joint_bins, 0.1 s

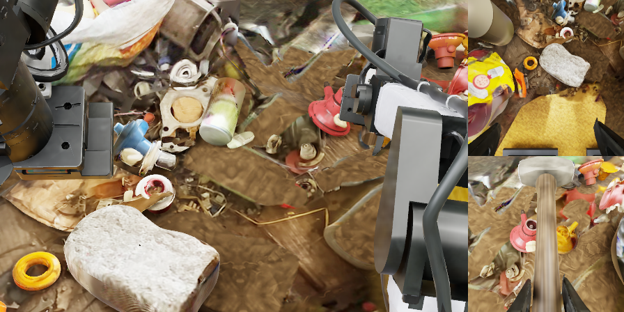R joints -11 123 95 -10 4 3, 586 -298 164, 76 -22 -61, -27 -96 0, 30. L joints -16 78 100 -85 -6 -14, 276 113 348, 48 -1 -88, 0 -100 1, 92. Camera -125 -2 735, 72 -10 -69, -7 -100 6

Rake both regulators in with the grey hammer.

128 128 128 128 128 128 0 128 128 128 128 128 128 255
